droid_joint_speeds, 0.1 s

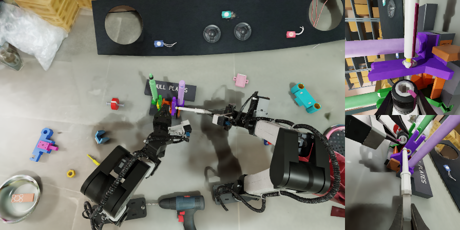R joints -19 98 33 3 -67 -95, 316 -176 75, 47 81 -34, 81 -25 54, 10. L joints -42 109 25 69 -24 84, 351 6 85, 93 -29 -23, -22 7 -97, 32. Camera 87 17 829, 30 -5 -95, -15 -99 0

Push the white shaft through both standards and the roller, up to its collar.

[0.00, 0.01, 0.02, -0.01, -0.01, -0.01, 1.00, 0.01, -0.01, -0.02, 0.01, 0.03, 0.02, 1.00]
